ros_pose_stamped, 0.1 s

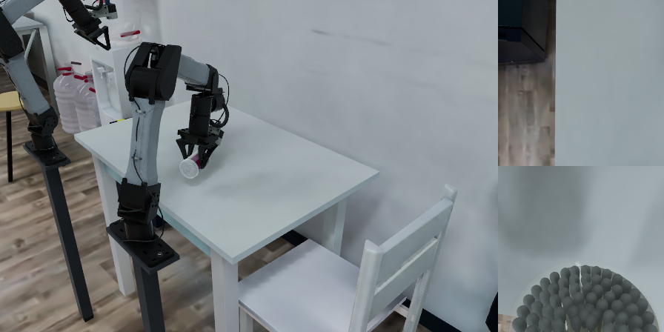R 262 -174 82, -25 -7 -97, 29 -96 -1, 53. L 269 354 322, 47 1 -88, 0 -100 -1, 92. Camera -368 -1109 696, 58 65 -49, 74 -67 0
right_pose: {position: {x: 0.2623, y: -0.1744, z: 0.0816}, orientation: {x: 0.981, y: 0.148, z: -0.127, w: 0.015}}
right_gripper: {position: 0.0534}
left_pose: {position: {x: 0.2690, y: 0.3538, z: 0.3217}, orientation: {x: -0.970, y: 0.001, z: -0.241, w: 0.006}}
left_gripper: {position: 0.0922}

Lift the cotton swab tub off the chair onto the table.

right_pose: {position: {x: 0.2536, y: -0.1218, z: 0.0743}, orientation: {x: 0.985, y: 0.109, z: -0.130, w: 0.016}}
right_gripper: {position: 0.0421}
left_pose: {position: {x: 0.2692, y: 0.3537, z: 0.3219}, orientation: {x: -0.970, y: 0.001, z: -0.242, w: 0.006}}
